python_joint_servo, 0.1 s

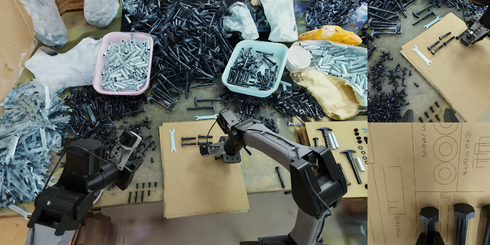R joints 25 115 79 -51 -7 -64, 334 -131 30, -1 14 -99, 100 -2 -1, 9. L joints -18 60 65 -49 18 16, 268 175 268, 55 -49 -68, -66 -75 0, 34. Camera 46 48 870, 48 -3 -88, -8 -100 -1
right.servo_j([0.429, 2.000, 1.386, -0.891, -0.119, -1.125])
right.gripper.move(0.009)
left.servo_j([-0.315, 1.049, 1.134, -0.859, 0.309, 0.283])
left.gripper.move(0.034)

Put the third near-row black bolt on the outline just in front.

right.servo_j([0.434, 1.992, 1.393, -0.896, -0.127, -1.126])
right.gripper.move(0.000)
